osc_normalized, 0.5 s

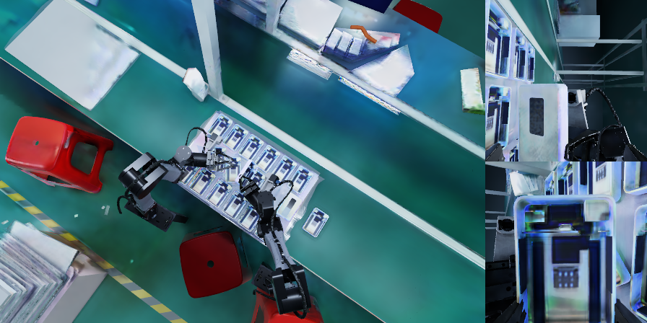R 293 15 99, 44 78 -45, -6 -47 -88, 67. L 326 100 124, 42 -91 -1, 1 0 100, 93. Camera 113 -71 1317, 20 11 -97, 49 -87 0

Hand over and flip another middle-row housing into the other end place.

[0.010, 0.071, -0.007, 0.445, 0.030, -0.010, -0.32, 0.000, -0.011, 0.007, 0.004, 0.005, 0.007, -1.00]
